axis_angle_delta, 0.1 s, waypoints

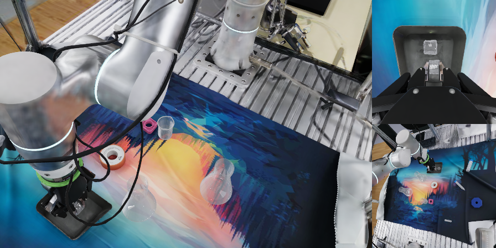R 745 -80 26, 1 0 -100, -100 6 -1, 19. Camera 909 243 782, -56 -24 -79, -50 86 9

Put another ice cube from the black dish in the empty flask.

position: -0.4 -0.2 1.5; rotation: -0.22 0.92 -0.32 0.5; gripper: 0.0
